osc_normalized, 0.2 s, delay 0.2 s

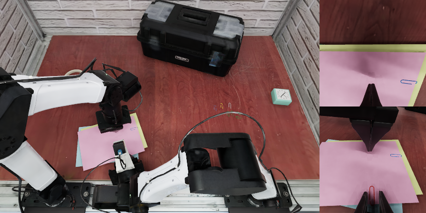R 119 109 23, 85 26 -47, 30 -95 1, 20. L 211 145 38, 0 8 -100, 31 -95 -7, 0. Camera -118 -6 707, 53 0 -85, 0 -100 0

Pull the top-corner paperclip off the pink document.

[0.002, 0.005, 0.003, 0.005, 0.006, 0.004, 0.81, 0.000, 0.000, 0.000, 0.000, 0.000, 0.000, 1.00]
